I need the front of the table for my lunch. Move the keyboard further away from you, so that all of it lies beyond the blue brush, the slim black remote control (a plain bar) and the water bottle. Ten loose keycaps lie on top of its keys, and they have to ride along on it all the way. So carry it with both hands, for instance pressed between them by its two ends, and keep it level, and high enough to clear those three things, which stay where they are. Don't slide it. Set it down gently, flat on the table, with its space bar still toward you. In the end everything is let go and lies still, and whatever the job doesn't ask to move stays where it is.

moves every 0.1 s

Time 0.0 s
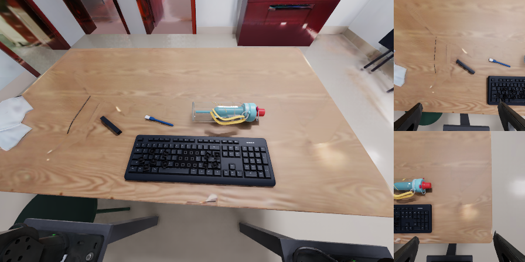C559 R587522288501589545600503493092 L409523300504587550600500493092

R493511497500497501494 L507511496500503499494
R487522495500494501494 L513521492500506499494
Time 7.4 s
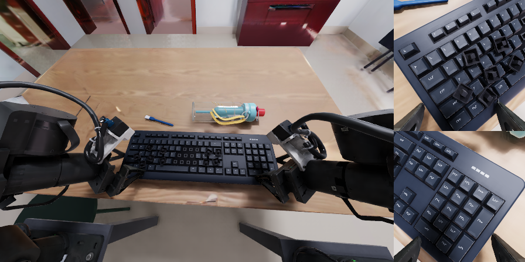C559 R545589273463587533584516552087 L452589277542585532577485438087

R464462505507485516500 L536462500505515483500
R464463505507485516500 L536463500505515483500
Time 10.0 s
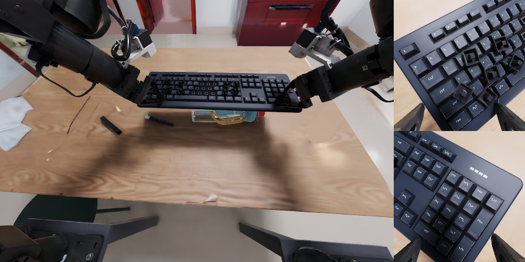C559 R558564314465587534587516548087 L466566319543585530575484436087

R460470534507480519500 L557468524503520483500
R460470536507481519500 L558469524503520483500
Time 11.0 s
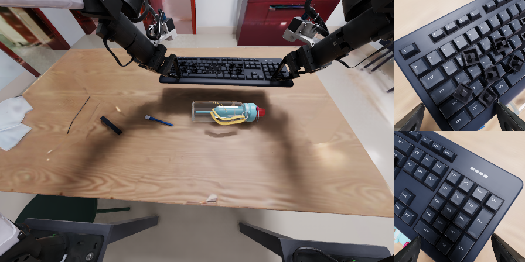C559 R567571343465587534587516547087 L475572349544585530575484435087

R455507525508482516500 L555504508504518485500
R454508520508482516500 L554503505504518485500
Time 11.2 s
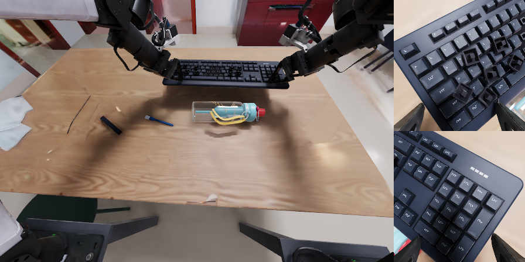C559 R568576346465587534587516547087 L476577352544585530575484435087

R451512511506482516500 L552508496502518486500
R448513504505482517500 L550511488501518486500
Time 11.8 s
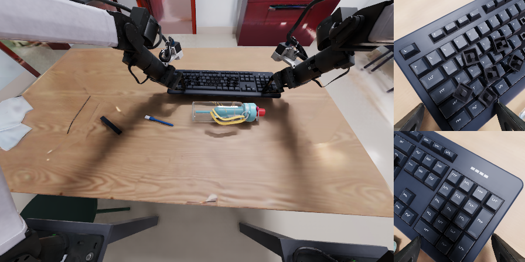C559 R569588348465587535587516547087 L477589354544584530574484435087

R442507496503481518500 L551504479500519485500
R442507494502481518500 L551504477499519485500
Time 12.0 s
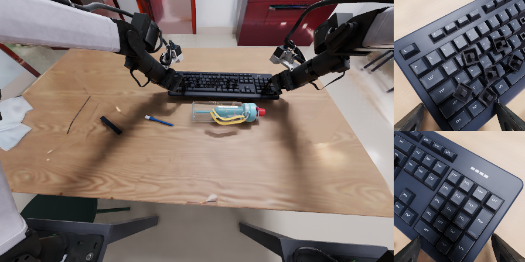C559 R569591348465587535586516548087 L477592354544584531574485435087

R442504494503481518500 L551500477498520485500
R441501493503482518500 L552498477498519485500
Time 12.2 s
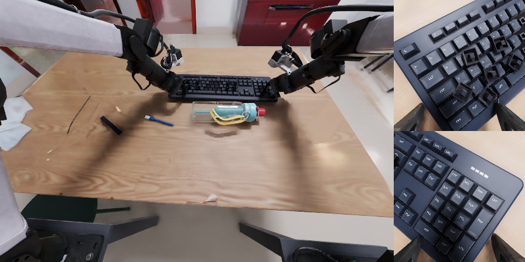C559 R569593348465587534586516548087 L477594354544584530574484435087

R442498494503482518500 L552495477499519485500
R441497494502482518500 L552495477499519485500
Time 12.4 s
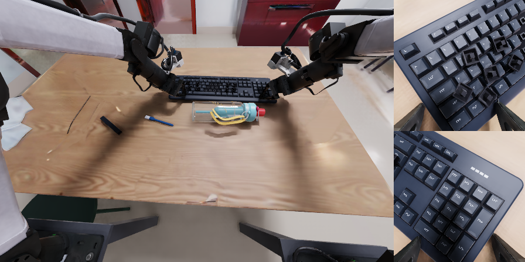C559 R569594348465587534586516548087 L476595354544585530574484435087

R441498493502482518500 L552496477498519485500
R441500493502482518500 L553496476498519485500
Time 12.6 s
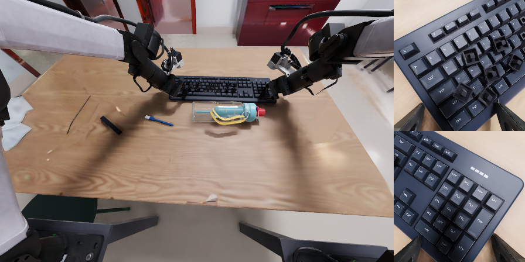C559 R569595348465587535586516548087 L476596354544584530574484435087

R441501492501482518500 L553497476497520485500
R441500491501482518500 L552496475497520485500
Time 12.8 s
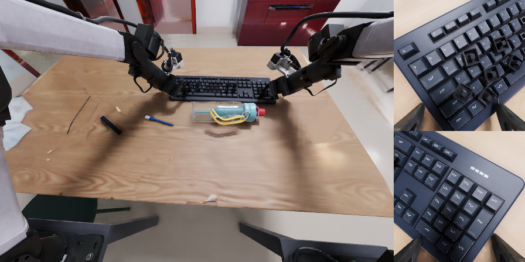C559 R569595348465587535586516548087 L477597354544584530574484435087

R441499491501482518500 L553495475497519485500
R441499491501482518500 L552495475497519485500
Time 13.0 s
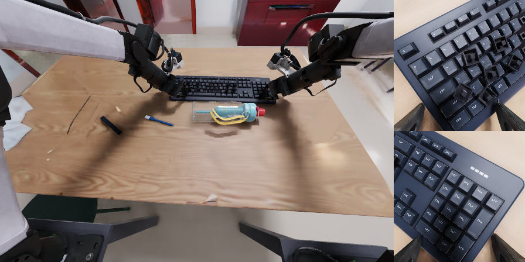C559 R569595348465587535586516548087 L476597354544584530574484435087

R441499490500482518500 L552495475497519485500
R441499490500482518500 L553495475497519485500
R441499490500482518500 L552495475497519485500
R441499490500482518500 L552495475497519485500
R441499490500482518500 L553495475497519485500
R454499493500486514500 L541496481498515489500
R467500495500490510500 L530497487498511492500
R479500497500493506500 L519498492499507495500
R490500499500497503500 L509499497500503497500
R496498499500498502500 L503497498500502498500
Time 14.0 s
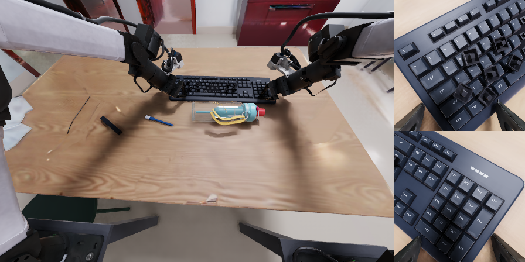C559 R569595348465587535586516548087 L477597354544584530574484435087

R503496499500499501500 L497496500500501499500
R504490499500499501505 L496490499500501499505
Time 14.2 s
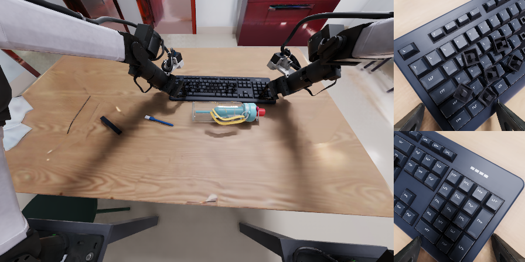C559 R569595348465587535586516548087 L477597354544584531574484435087

R506483499500499501505 L494483500500501499505
R509464499 L490464499
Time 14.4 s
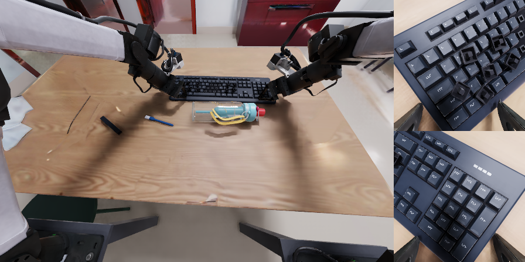C559 R568595347464587534586517548091 L477596354545584529574483435091

R515446501 L486446500
R521429503507499499500 L480428505505501499500
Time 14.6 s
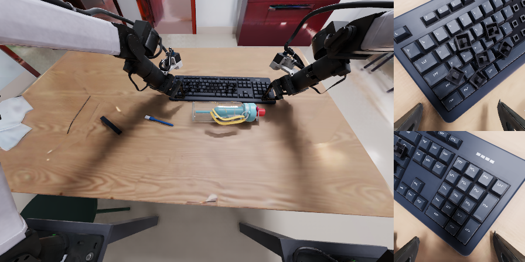C559 R570591344463589527586522546091 L474592349543587523574480436091

R526417505510499498500 L476416509509500498500
R519434506510498498500 L482433510510501497500
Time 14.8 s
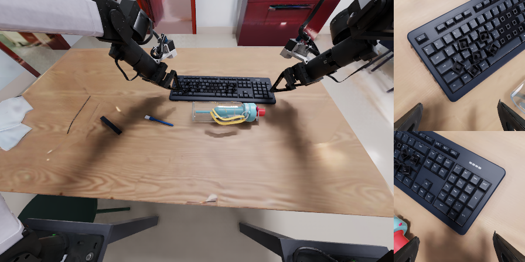C559 R574580343463588530586521546091 L471582350544586525574481436091

R521439501510498498500 L480436504509501498500
R523441490506498499500 L475440495505502499500
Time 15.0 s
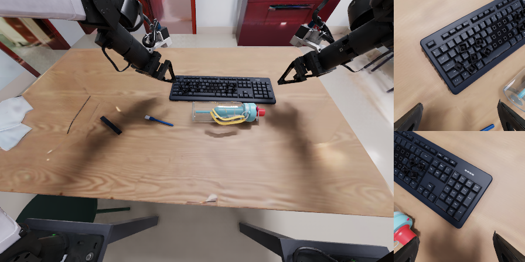C559 R575575344463588532586519547091 L469576349545585527574481436091

R520452492506498499500 L478451498505501499500
R515460503510498498500 L486459507508501498500
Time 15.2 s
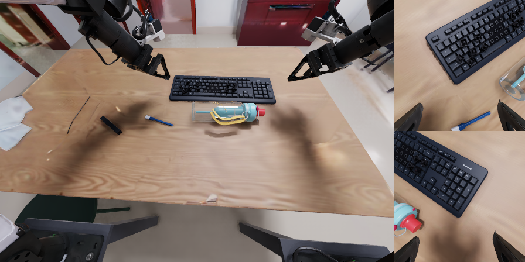C559 R580568340463588531587520546091 L465569348544586526574481436091

R505473505508497498500 L494472507507502499500
R502482504505497499500 L497482504504502499500
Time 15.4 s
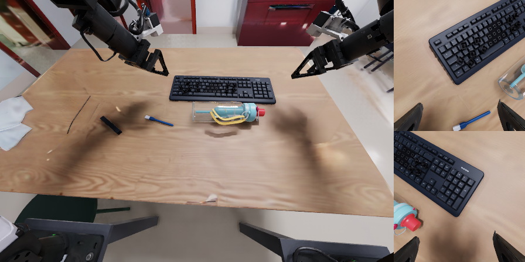C559 R581567340463587532587519546091 L465568348545585527574481435091

R501483504505498499500 L497484505504501500500
R502484504505498499500 L497483505505501499500
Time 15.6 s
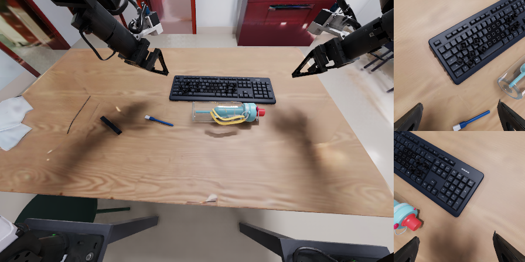C559 R581566341463587533586518547091 L465567348545585527574482435091

R501487503504499499500 L496486505504501500500
R501489502503499499500 L496490503
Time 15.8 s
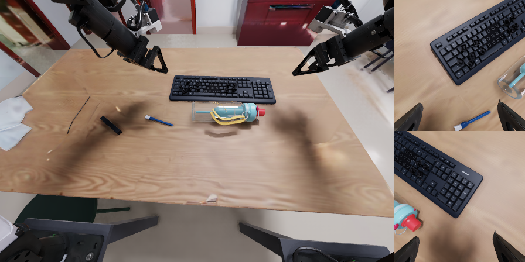C559 R581564341463587534586517548091 L465565349545584529573483434091

R501492501 L497492502
R500495500 L499496500
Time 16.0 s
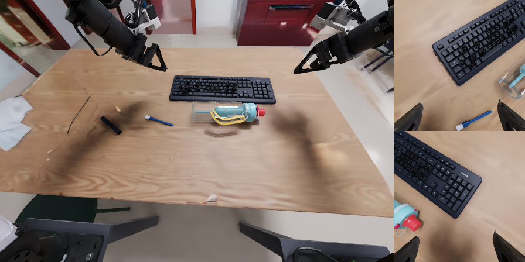C559 R581563342464586535586516549091 L464564349545584529573484434091

R500498500 L500498500
hold
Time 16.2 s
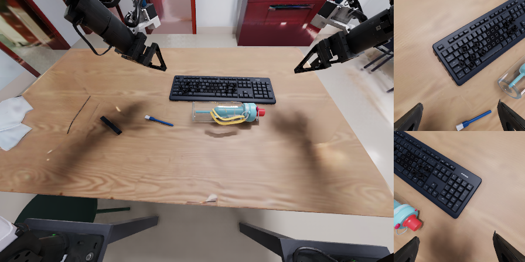C559 R581562342464586535586516549091 L464564349545584530573484434091

hold
hold
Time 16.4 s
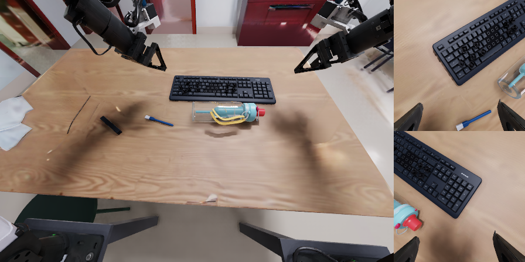C559 R581562342464586535586516549091 L464564349545584530573484434091

hold
hold
